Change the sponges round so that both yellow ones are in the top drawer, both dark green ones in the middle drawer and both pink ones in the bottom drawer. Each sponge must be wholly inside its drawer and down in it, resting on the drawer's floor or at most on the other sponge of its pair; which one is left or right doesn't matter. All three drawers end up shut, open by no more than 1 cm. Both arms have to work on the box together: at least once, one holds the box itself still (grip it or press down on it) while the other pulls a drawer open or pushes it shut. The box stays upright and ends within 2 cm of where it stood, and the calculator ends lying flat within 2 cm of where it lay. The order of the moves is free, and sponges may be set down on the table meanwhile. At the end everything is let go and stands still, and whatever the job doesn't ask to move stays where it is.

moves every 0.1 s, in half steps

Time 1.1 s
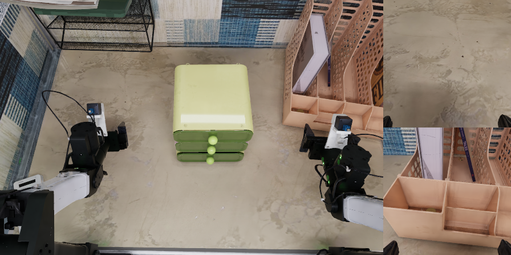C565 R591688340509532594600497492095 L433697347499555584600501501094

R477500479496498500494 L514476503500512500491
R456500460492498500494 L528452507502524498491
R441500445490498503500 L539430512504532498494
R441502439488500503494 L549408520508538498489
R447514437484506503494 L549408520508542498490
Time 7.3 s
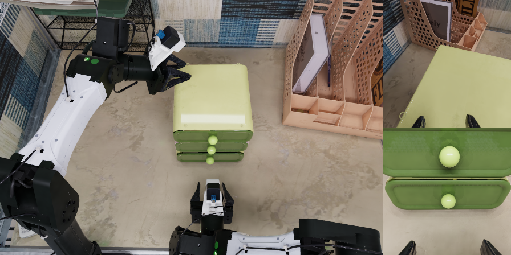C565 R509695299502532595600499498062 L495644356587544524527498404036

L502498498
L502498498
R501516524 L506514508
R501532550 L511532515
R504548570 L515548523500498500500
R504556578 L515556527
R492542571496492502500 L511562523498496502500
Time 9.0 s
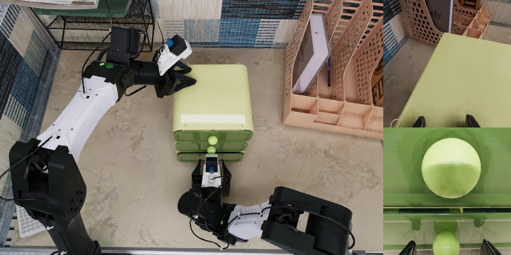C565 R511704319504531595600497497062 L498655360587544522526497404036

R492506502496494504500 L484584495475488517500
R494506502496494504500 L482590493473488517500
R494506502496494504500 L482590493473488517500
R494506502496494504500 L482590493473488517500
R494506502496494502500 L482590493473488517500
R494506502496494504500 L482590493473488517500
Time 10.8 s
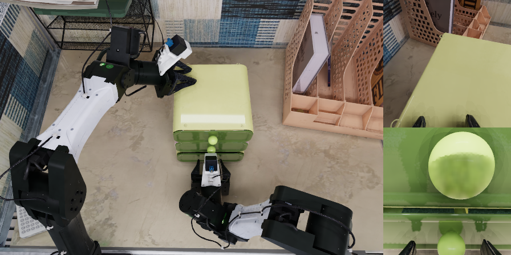C565 R510705320501533595600498500062 L499655360587544523526497404036

L482590491471488518500
L482590491471488518500
L482590491471488518500
R502500500500500500495 L482590491471488518500
R502498500500500500495 L482590491471488518500
R500498500500500500490 L482590491471488518500
R500498500500500502490 L482590491471488518500
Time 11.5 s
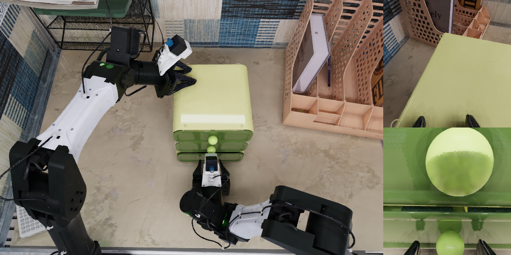C565 R510705319501533594600498500052 L499655360587544523526497404036

R500496500500500502490 L482590491471488518500
R500498500500502502490 L482590491471488518500
R498496500502502502490 L482590491471488518500
R498496500502502502490 L482590491471488518500
R498496500502502502490 L482590491471488518500
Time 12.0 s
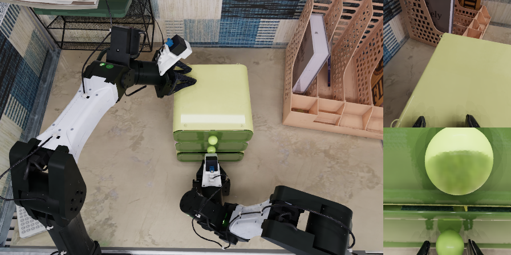C565 R510705319501533594600498500034 L499655360587544523526497404036

R498496500502502502490 L482590491471488518500
R498496500502502502490 L482590491471488518500
R498496500502502502490 L482590491471488518500
R500496502502502502490 L482590491471488518500
R500496502500502502490 L482590491471488518500
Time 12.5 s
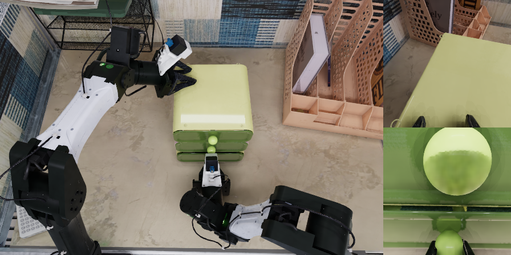C565 R510705319501533594600497500023 L499655360587544523526497404036

R500496502500502502495 L482590491471488518500
R498496500500500502495 L482590491471488518500
R499496480500500502495 L482590491471488518500
R502496458500500502505 L482590491471488518500
R504498432490502501500 L482590491471488518500
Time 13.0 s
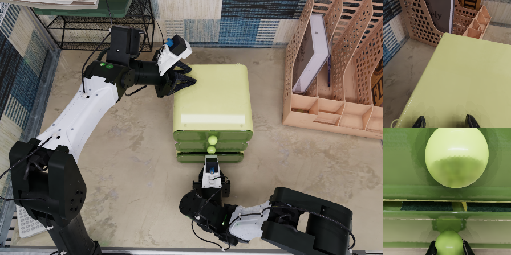C565 R510705317501533594600497500023 L499655360587544523526497404036

R507498410482502501500 L482590491471488518500
R510498415478502501500 L482590491471488518500
R510500415474502501500 L482590491471488518500
R509500411472502501500 L482590491471488518500
R510500419474502499500 L482590491471488518500
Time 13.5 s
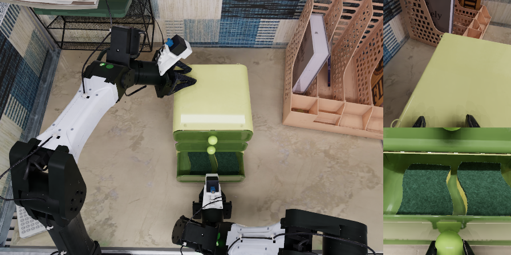C565 R510705303501542591600498500023 L499655360587544523526497404036

R512500413472502499500 L482590491471488518500
R509500407470502500500 L482590491471488518500
R510500413470502500500 L482590491471488518500
R507500408470504500500 L482590491471488518500
R507500404466504500500 L482590491471488518500
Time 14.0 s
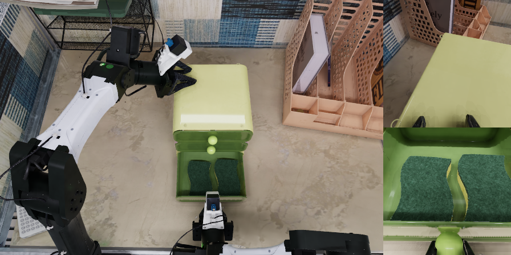C565 R510705287501553585600498500023 L499655360587544523526498404036

R505500408468504502500 L482590491471488518500
R504500420472504501500 L482590491471488518500
R505500446480504501527 L482590491471488518500
R506500466484504499527 L482590491471488518500
R509498482490504497518 L482590491471488518500
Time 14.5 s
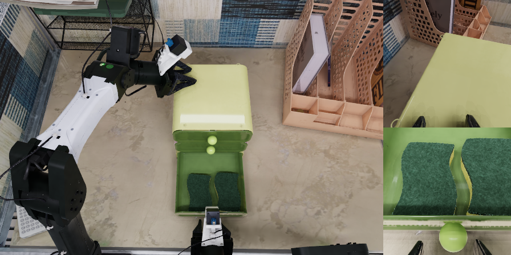C565 R508706276500563578600502499049 L499655360587544523527498404036

R512494491496502494500 L482590491471488518500
R512492493498500494500 L482590491471488518500
R510490493498500494500 L482590491471488518500
R509460482484500493500 L482590491471488518500
R506430468472498493500 L482590491471488518500
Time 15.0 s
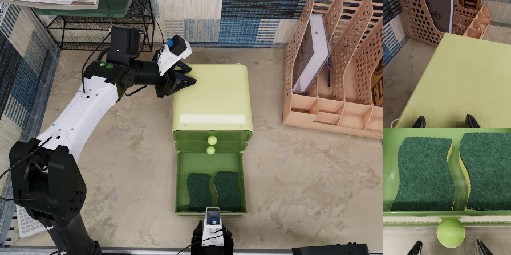C565 R509707275501565576600501498050 L499655360587544523527498404036

R505390474470498496519 L482590491471488518500
R509364488474498493519 L482590491471488518500
R515390521475496489520 L482590491471488518500
R519424549475496485510 L482590491471488518500
R521456555477496483505 L482590491471488518500
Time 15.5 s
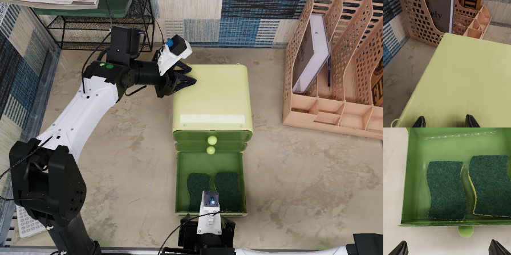C565 R504686278497577564600508496077 L499655360587544523527498404036

R507480558475492487500 L482590491471488518500
R491490555476488493500 L482590491471488518500
R485496555476488497500 L482590491471488518500
R482496539482488499500 L482590491471488518500
R479500529484488501500 L482590491471488518500
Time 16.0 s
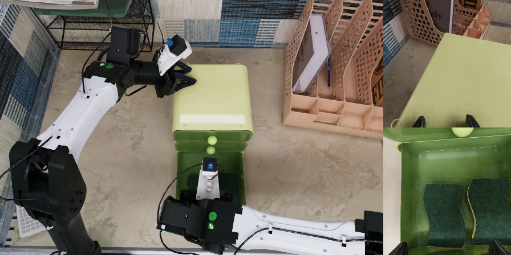C565 R504685291498584554600506495077 L499655360587544523527498404036

R479504523484488501500 L482590491471488518500
R481504523484490501500 L482590491471488518500
R483500525486492501500 L482590491471488518500
R485500519488492501500 L482590491471488518500
R487500513490494501500 L482590491471488518500
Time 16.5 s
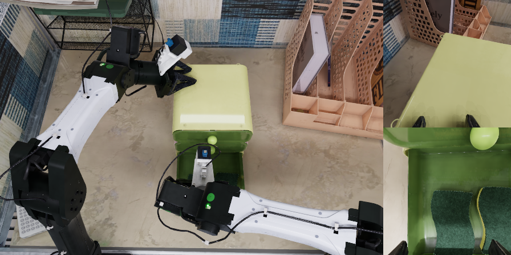C565 R501686296495587548600507497077 L499655360587544523527498404036

R489500511492494500500 L482590491471488518500
R491498511492496500500 L482590491471488518500
R491496512492496500500 L482590491471488518500
R491496512492496500500 L482590491471488518500
R494496506494496500500 L482590491471488518500
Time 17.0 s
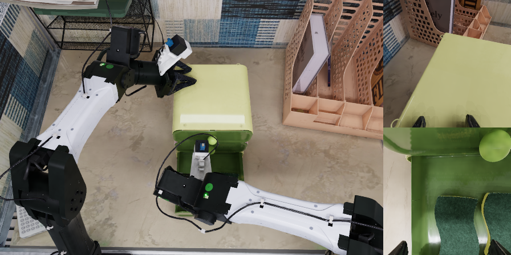C565 R500687299494589546600508497077 L499655360587544523527498404036

R496496500496496500500 L482590491471488518500
R498494496 L482590491471488518500
R498494496 L482590491471488518500
R498494496 L482590491471488518500
R500494496 L482590491471488518500
R500496496 L482590491471488518500
R500494496 L482590491471488518500
R500494496 L482590491471488518500
R500494496 L482590491471488518500
R500496496 L482590491471488518500
R500496496 L482590491471488518500
R500494496 L482590491471488518500
R500496496 L482590491471488518500
R500496496 L482590491471488518500
R500496496 L482590491471488518500
R500496496 L482590491471488518500
R500496496 L482590491471488518500
R500494496 L482590491471488518500
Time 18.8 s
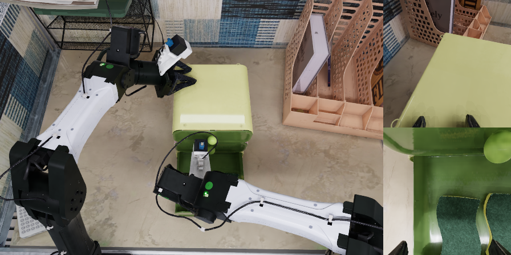C565 R499687299493589545600508498077 L499655360587544523527498404036

R502494498 L482590491471488518500
R502496498 L482590491471488518500
R504498498 L482590491471488518500
R504498498 L482590491471488518500
R504498498 L482590491471488518500
R504498498 L482590491471488518500
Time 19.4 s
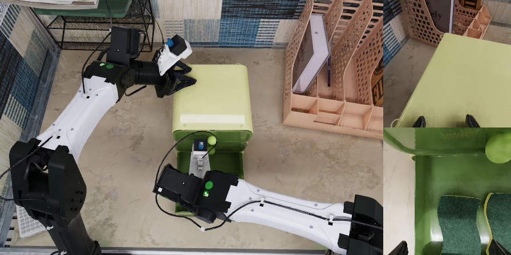C565 R499687299493589544600508499077 L499655360587544523527498404035

L482590491471488518500
L482590491471488518500
L482590491471488518500
L482590491471488518500
L482590491471488518500
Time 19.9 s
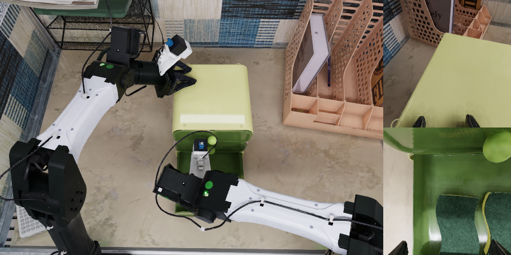C565 R499686299494590544600508499077 L499655360587544523527498404035

L482590491471488518500
R502528506 L482590491471488518500
R507558512 L482590491471488518500
R509582516 L482590491471488518500
R511592511 L482590491471488518500
R501582510 L482590491471488518500
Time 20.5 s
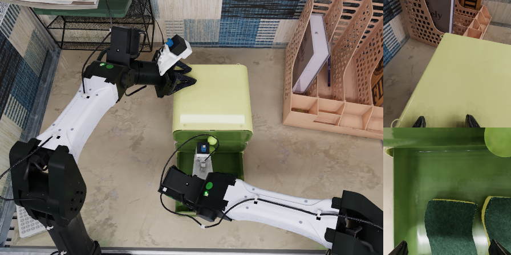C565 R501695300495590543600506498077 L499655360587544523527498404035

R494568506 L482590491471488518500
R492554506 L482590491471488518500
R496548504 L482590491471488518500
R500542502 L482590491471488518500
R504540500 L482590491471488518500
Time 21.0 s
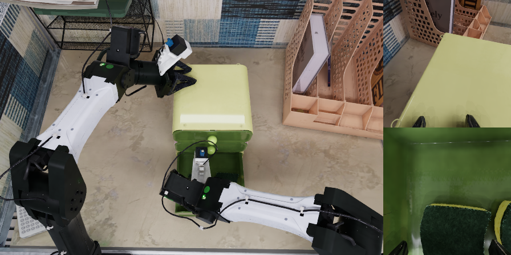C565 R500704301493590544600508499077 L499655360587544523527498404035

R506538500 L482590491471488518500
R506536500 L482590491471488518500
R508536498 L482590491471488518500
R508536498 L482590491471488518500
R510532497 L482590491471488518500
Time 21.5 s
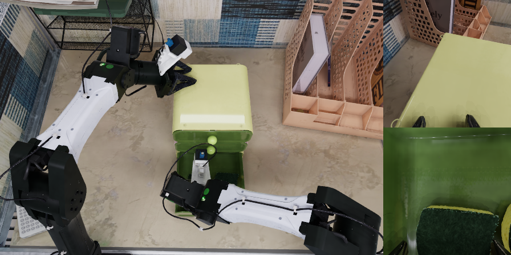C565 R500708301493589544600509499077 L499655360587544523527498404035

R510526497 L482590491471488518500
R510520497 L482590491471488518500
R510518497 L482590491471488518500
R510520497 L482590491471488518500
R512520497 L482590491471488518500
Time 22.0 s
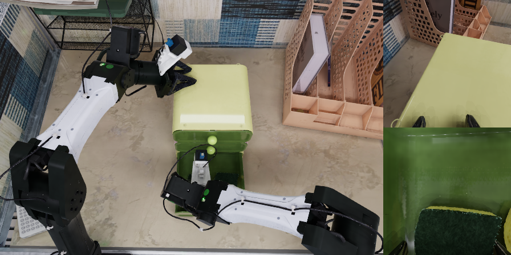C565 R500709301492589544600509499077 L499655360587544523527498404035

R510516497 L482590491471488518500
R508514498 L482590491471488518500
R508512500 L482590491471488518500
R508512500 L482590491471488518500
R508512498 L482590491471488518500
R508512498 L482590491471488518500
R508512498 L482590491471488518500
R508512498 L482590491471488518500
R508512500 L482590491471488518500
R506510500 L482590491471488518500
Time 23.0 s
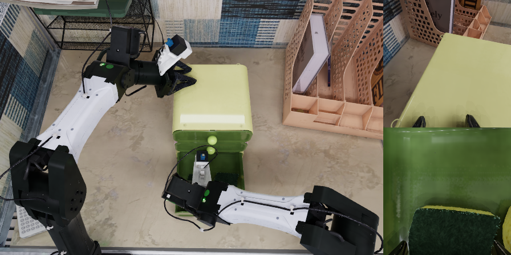C565 R501710301493590544600508499077 L499655360587544523527498404035

R504508500 L482590491471488518500
R502504500 L482590491471488518500
R502504500 L482590491471488518500
R502504500 L482590491471488518500
R502504500 L482590491471488518500
R502504500 L482590491471488518500
R502504500 L482590491471488518500
R502504500 L482590491471488518500
R502504500 L482590491471488518500
R502504500 L482590491471488518500
R502504500500500498495 L482590491471488518500
R502504500498500498495 L482590491471488518500
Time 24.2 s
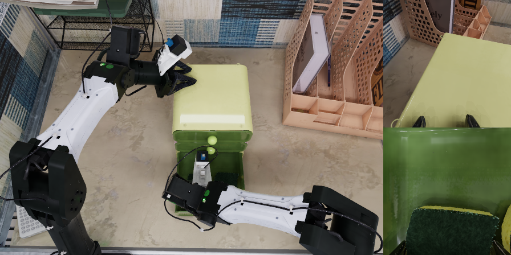C565 R501710301493589545600508499075 L499655360587544523527498404035

R502504498498500498490 L482590491471488518500
R500504498498500500490 L482590491471488518500
R500504496498498500490 L482590491471488518500
R498502496498498500490 L482590491471488518500
R498502496498498500490 L482590491471488518500
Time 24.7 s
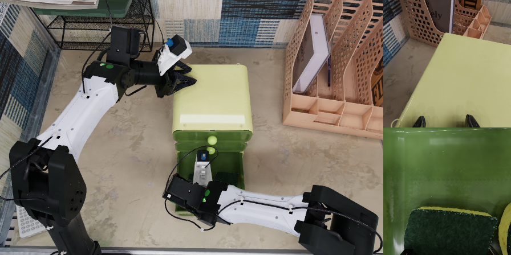C565 R502710301494589545600507499060 L499655360587544523527498404035

R496502494496500502490 L482590491471488518500
R496502494496500502495 L482590491471488518500
R496502494496500500495 L482590491471488518500
R504480498496498500495 L482590491471488518500
R510458501496498502505 L482590491471488518500
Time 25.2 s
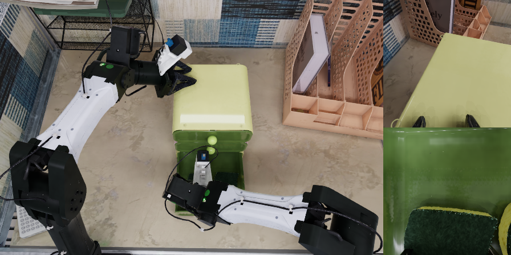C565 R502710301494589545600507499060 L499655360587544523527498404035

R512426497 L482590491471488518500
R512394495 L482590491471488518500
R505356486 L482590491471488518500
R501332480 L482590491471488518500
R531356478502500502500 L482590491471488518500
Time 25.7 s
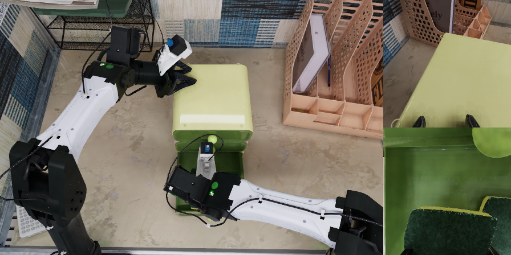C565 R503694301493590543600508499060 L499655360587544523527498404035

R561390477 L482590491471488518500
R585422478500502492500 L482590491471488518500
R599452483499500490500 L482590491471488518500
R604470489499500490500 L482590491471488518500
R608478494502500492500 L482590491471490518500
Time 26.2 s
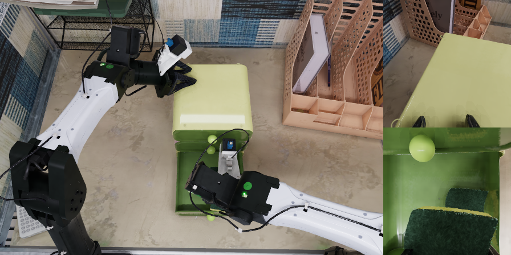C565 R518684298496590543600506498060 L499655360587544523527498404035

R572476496 L482590491471490518500
R566474497502496498500 L482588491471490518500
R570476496 L482588491473488517500
R590478495502496496500 L484588491473488517500
R566476497 L482588491473488517500
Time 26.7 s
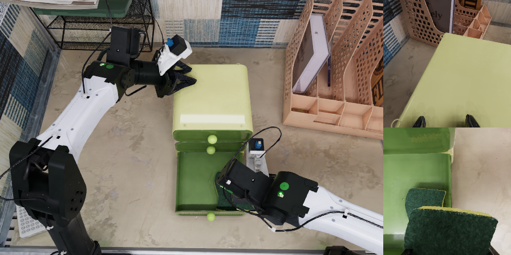C565 R534683298499590543600503497060 L499655360587544523527498404035

R564476495502494498500 L482588491471488518500
R570484494500494498500 L482590491471490518500
R590486493500496496500 L482590491471488518500
R566482495502494498500 L482588491471488518500
R562486499502492498500 L482588491471488518500
